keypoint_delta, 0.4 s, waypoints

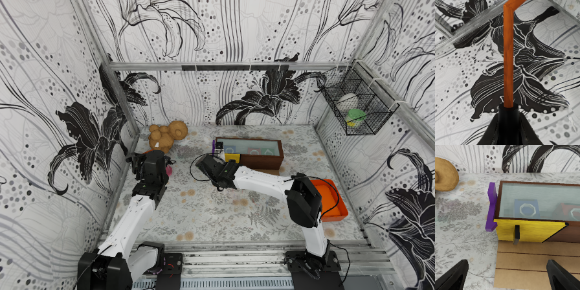R 7 740 516, 2 57 82, 100 0 -2, 88. L -329 627 462, -72 18 67, -23 85 -47, 17. Camera 908, 0 77 64, 100 0 0

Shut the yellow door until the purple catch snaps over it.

R500500500495500500504500500 L497516487503481509495508492
